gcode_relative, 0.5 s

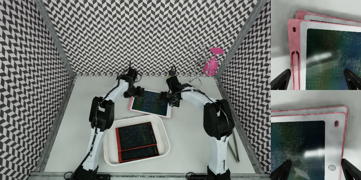R 460 -130 46, 32 16 -93, -21 -95 -23, 88. L 505 68 54, 24 -31 -92, -16 -95 28, 89. Camera -120 75 882, 63 0 -77, 1 -100 0

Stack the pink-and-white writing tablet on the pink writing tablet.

T1 G91 G1 X-0.2 Y-1.7 Z-15.9 A-0.6 B0.1 C-0.3 S88.2
T2 G91 G1 X1.4 Y3.0 Z-16.4 A2.3 B-0.3 C0.4 S88.4
